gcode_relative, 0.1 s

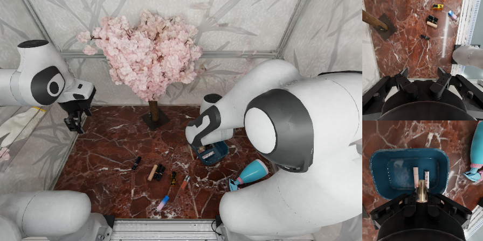R 367 -195 99, 0 0 -100, -89 -45 1, 19. L 333 311 329, 1 2 -100, -100 -2 -1, 85. Camera -117 -76 872, 65 0 -76, 0 -100 -1

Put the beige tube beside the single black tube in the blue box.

T1 G91 G1 X0.7 Y-2.2 Z-7.2 A0.2 B-0.1 C0.3 S0.0
